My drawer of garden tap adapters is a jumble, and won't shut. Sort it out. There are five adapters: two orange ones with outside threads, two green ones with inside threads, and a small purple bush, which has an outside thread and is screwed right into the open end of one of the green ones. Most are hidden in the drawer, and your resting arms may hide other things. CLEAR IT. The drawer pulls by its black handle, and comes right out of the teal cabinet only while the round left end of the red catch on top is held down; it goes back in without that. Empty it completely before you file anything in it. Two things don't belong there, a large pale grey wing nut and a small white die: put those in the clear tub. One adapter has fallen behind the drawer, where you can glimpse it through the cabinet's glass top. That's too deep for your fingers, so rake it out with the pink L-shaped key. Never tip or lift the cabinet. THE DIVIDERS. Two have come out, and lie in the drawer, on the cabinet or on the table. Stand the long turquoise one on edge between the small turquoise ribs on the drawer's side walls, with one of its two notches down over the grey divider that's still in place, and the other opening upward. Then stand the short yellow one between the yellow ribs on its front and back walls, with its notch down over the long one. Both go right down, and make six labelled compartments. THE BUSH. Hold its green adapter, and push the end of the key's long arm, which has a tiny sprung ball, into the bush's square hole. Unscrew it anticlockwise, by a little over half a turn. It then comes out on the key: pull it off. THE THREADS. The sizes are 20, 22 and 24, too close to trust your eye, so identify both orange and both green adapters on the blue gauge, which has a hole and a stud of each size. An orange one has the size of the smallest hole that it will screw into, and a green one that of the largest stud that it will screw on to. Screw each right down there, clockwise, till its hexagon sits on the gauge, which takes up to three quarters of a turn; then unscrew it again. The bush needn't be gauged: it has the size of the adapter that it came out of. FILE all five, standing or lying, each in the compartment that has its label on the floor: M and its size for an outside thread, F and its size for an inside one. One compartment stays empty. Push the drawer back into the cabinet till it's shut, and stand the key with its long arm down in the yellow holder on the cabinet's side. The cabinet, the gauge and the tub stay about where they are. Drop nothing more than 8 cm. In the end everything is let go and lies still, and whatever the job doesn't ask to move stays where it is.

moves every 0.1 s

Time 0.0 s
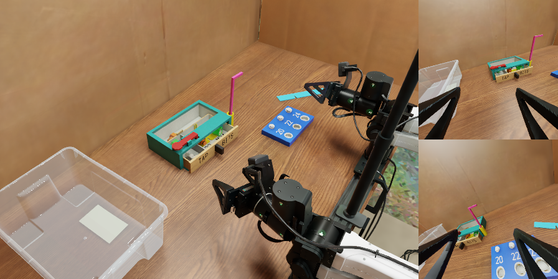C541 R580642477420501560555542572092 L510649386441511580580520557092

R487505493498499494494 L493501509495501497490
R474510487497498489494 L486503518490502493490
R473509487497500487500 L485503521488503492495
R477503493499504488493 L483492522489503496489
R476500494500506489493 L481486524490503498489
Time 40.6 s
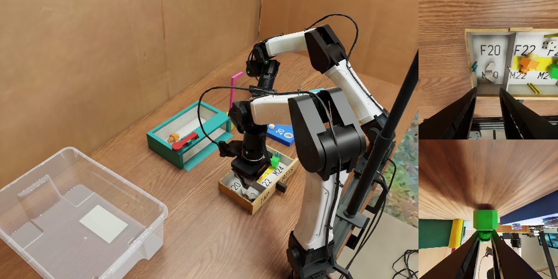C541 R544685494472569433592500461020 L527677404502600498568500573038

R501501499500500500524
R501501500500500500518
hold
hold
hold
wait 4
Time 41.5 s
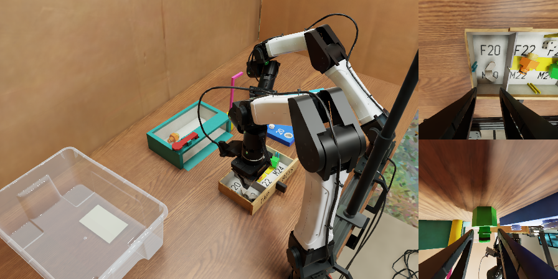C541 R544686494471569433592500461040 L527677404502600498568500573038

L499503501500502501490
L498506502500503501490
L498508502500505500495
L498508502500506500500
L498506502500506500500
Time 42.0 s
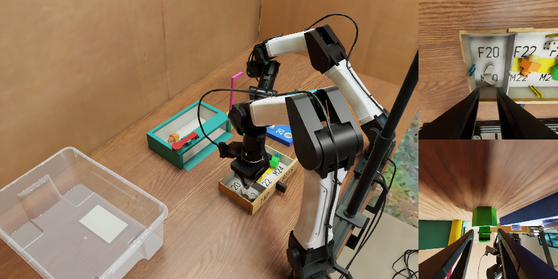C541 R544686494471569433592500461040 L527680405502600498570500571029

L499503501500505500500
L499501500500503500500
hold
hold
L499503500
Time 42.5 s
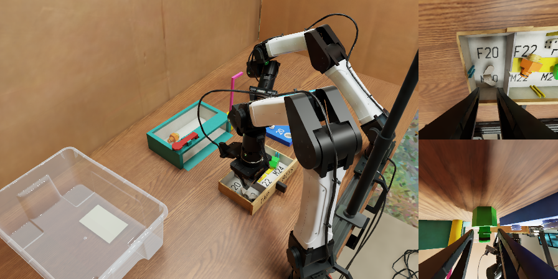C541 R544686494471569433592500461040 L527680405502600498572500569029

L499506500
L499508499
L499509499
L499508499
L499508499
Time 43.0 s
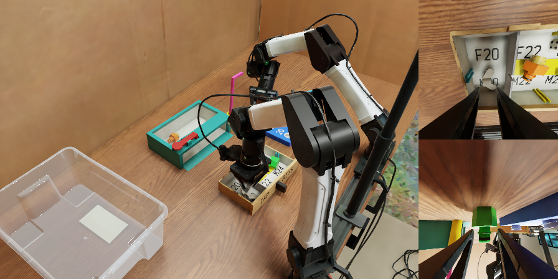C541 R544686494471569433592500461040 L527684406502600498573500569029

L499508499
L499508499
L499508499
L499508499
L499509499
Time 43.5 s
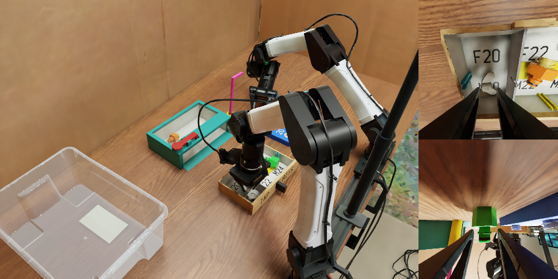C541 R544686494471569433592500461040 L527687406502600498573500569029

L499508499
L499508499
L499508499
L499508499
L499505499
